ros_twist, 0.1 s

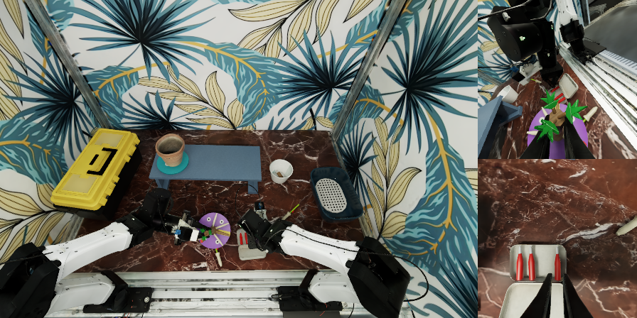R 194 -152 46, 41 4 -91, 10 -100 0, 16. L 167 29 148, -10 -93 -34, -85 26 -46, 16. Camera -115 -56 882, 62 -2 -78, -1 -100 2

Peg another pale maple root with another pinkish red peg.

right_twist: {linear: {x: -0.008, y: 0.006, z: -0.043}, angular: {x: 0.01, y: -0.03, z: 0.12}}
right_gripper: {position: 0.015}
left_twist: {linear: {x: 0.000, y: 0.000, z: 0.000}, angular: {x: 0.00, y: 0.00, z: 0.00}}
left_gripper: {position: 0.000}
